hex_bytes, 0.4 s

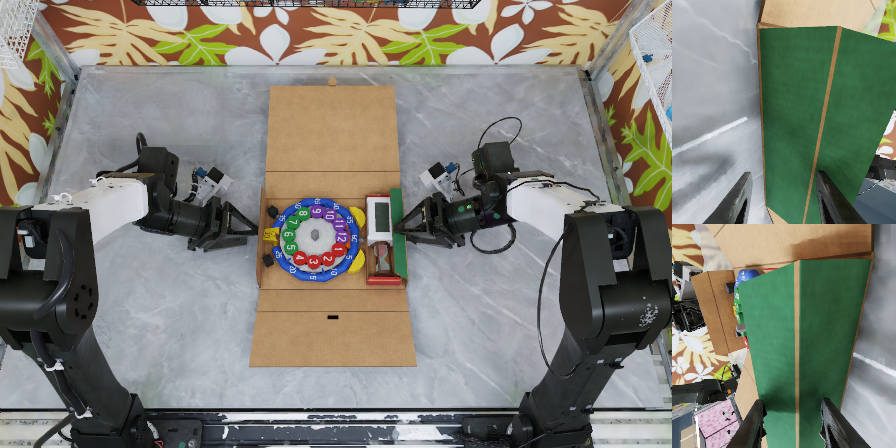R 128 800 346, -83 56 -1, 56 83 -2, 42. L -158 812 345, 81 59 0, 59 -81 4, 42. Camera 854, 0 91 41, 100 0 0

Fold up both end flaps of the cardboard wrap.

80484F8518108068198C98057938678078098048CF
